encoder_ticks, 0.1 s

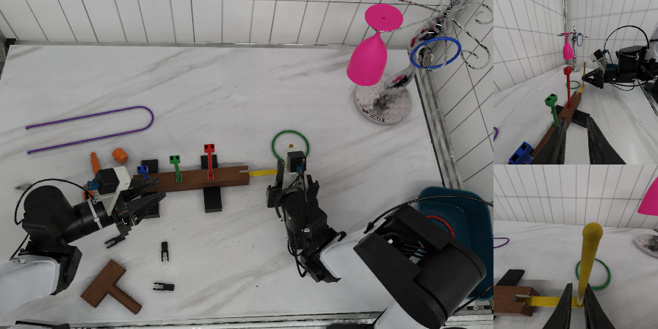R joints 38 104 23 65 31 8, 360 -131 87, 97 10 -24, 10 -99 1, 17. L joints -8 82 13 61 55 4, 275 128 156, 46 -89 -8, -89 -46 3, 27. Camera 0 11 849, 42 -7 -90, -3 -100 6
2479,3226,2307,2783,2406,2141,17,1962,2981,2194,2744,2673,2097,27

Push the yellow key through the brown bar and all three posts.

2514,3238,2333,2755,2446,2157,16,1962,2981,2194,2744,2673,2097,27
